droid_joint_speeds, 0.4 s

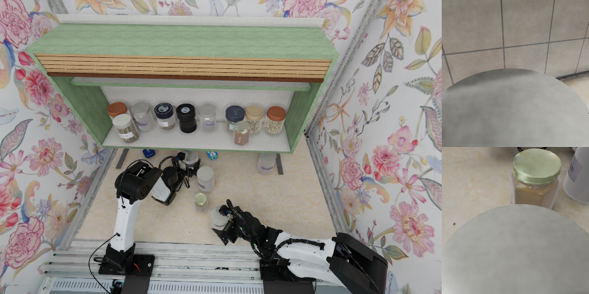R joints 58 62 10 20 2 1, 160 -54 69, 47 71 -53, 83 -55 0, 94. L joints -22 131 45 83 0 -1, 476 113 66, 93 -37 -6, -37 -93 1, 94. Camera -116 -58 891, 63 2 -78, 3 -100 0

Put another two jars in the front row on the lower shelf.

[0.01, 0.00, -0.01, 0.02, 0.01, 0.00, 0.00, 0.00, 0.01, 0.00, 0.02, 0.00, 0.01, 0.00]
